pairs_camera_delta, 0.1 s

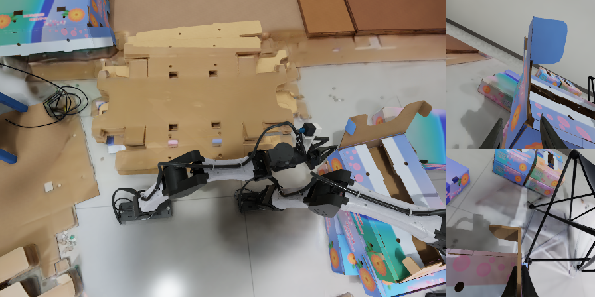R 657 248 622, 83 21 52, 24 70 -67, 3. L 336 -14 795, 95 -33 3, 25 66 -71, 37. Camera 1017, 3 -36 -93

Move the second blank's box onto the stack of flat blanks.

R: position x=+0 y=+0 z=+0 grip=-3 | L: position x=+1 y=+0 z=-1 rotation rx=+0.1 ry=+0.1 rz=-0.1 grip=-1
